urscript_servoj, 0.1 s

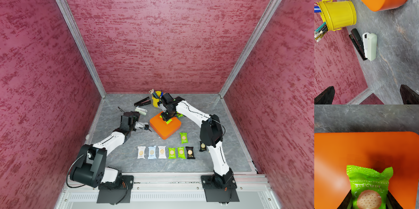R joints 36 129 115 -61 -1 -3, 404 -4 98, 21 17 -96, 63 -78 1, 39. L joints -15 79 36 10 -3 98, 383 215 126, 82 -15 -55, -50 27 -82, 91. Camera -131 74 893, 64 -1 -77, -1 -100 1
servoj([0.6338, 2.2438, 2.0107, -1.0602, -0.0132, -0.0450]) # right
rq_move(148) # right
servoj([-0.2584, 1.3759, 0.6290, 0.1683, -0.0598, 1.7024]) # left
rq_move(3) # left

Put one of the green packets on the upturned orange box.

servoj([0.6393, 2.2666, 1.9820, -1.0461, -0.0187, -0.0383]) # right
rq_move(153) # right
rq_move(1) # left
